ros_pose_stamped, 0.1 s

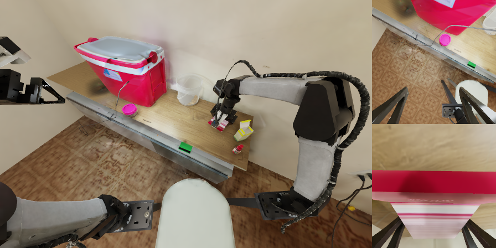R 404 -148 30, 5 -5 -100, 68 73 -1, 92. L 281 476 306, 48 0 -88, 0 -100 0, 93. Camera 38 92 511, 58 -5 -81, -5 -100 3
right_pose: {position: {x: 0.4043, y: -0.1479, z: 0.0303}, orientation: {x: 0.366, y: 0.930, z: -0.016, w: 0.033}}
right_gripper: {position: 0.0918}
left_pose: {position: {x: 0.2813, y: 0.4762, z: 0.3058}, orientation: {x: 0.969, y: 0.001, z: 0.248, w: 0.001}}
left_gripper: {position: 0.0932}

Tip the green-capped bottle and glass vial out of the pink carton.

right_pose: {position: {x: 0.4079, y: -0.1465, z: 0.0244}, orientation: {x: 0.366, y: 0.930, z: -0.011, w: 0.039}}
right_gripper: {position: 0.0928}
left_pose: {position: {x: 0.2812, y: 0.4760, z: 0.3060}, orientation: {x: 0.969, y: 0.001, z: 0.248, w: 0.001}}
